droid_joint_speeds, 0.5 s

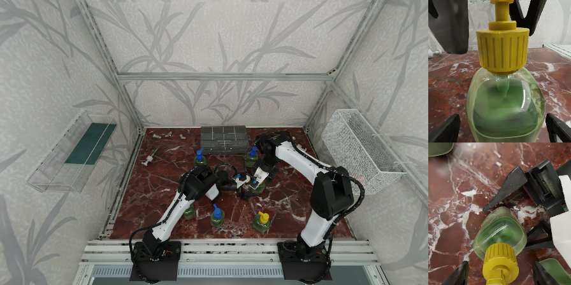R joints 23 104 85 -73 -7 -117, 286 -155 123, -9 11 -99, 63 77 3, 60. L joints -44 145 63 80 48 3, 287 -142 39, -4 -100 -2, -100 4 0, 83. Camera -115 56 886, 64 1 -77, 1 -100 -1

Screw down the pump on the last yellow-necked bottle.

[0.00, 0.00, 0.00, 0.00, 0.00, 0.00, 0.36, 0.00, -0.01, -0.01, 0.00, 0.00, 0.00, 0.12]
